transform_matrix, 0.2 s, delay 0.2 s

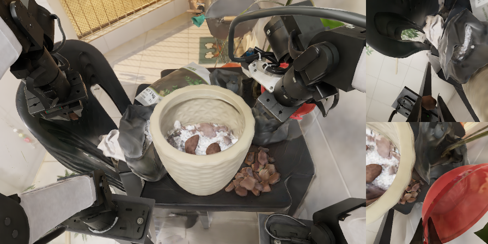R 254 -134 338, 51 3 -86, 65 -67 37, 4. L 163 311 361, 21 19 -96, 57 -82 -4, 19. Camera -112 -13 707, 61 16 -77, 16 -98 -8
right matrix: 0.565 0.648 0.511 0.254 0.743 -0.668 0.025 -0.134 0.358 0.365 -0.859 0.338; gripper: 0.004
left matrix: 0.792 0.575 0.205 0.163 0.543 -0.817 0.193 0.311 0.279 -0.041 -0.959 0.361; gripper: 0.019

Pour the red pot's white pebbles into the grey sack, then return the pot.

right matrix: 0.510 0.735 0.448 0.241 0.804 -0.592 0.057 -0.171 0.307 0.331 -0.892 0.289; gripper: 0.000
left matrix: 0.822 0.533 0.201 0.169 0.498 -0.843 0.202 0.282 0.277 -0.066 -0.959 0.359; gripper: 0.000
